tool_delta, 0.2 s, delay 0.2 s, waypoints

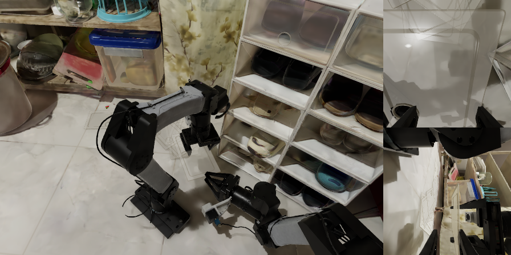R 57 683 399, -80 3 60, -2 -100 3, 27. L 29 668 497, -1 100 0, 95 1 32, 69. Camera 786, 0 74 67, 100 0 0

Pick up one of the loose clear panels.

R495517463497477523501 L532468490499500500490
